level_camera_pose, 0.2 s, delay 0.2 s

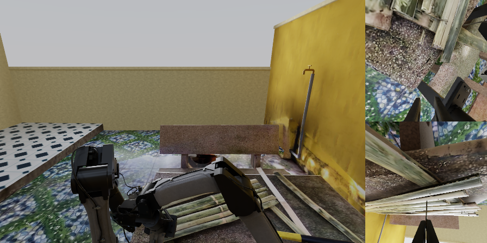R -57 579 569, 20 80 56, -97 7 24, 3. L -194 590 582, 49 84 -23, 55 -50 -66, 20. Camera 655, 0 29 96, 100 0 0
R486645392520580556403507524003 L452647395549584477555450434020

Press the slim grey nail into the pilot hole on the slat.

R486643392510581558401505509001
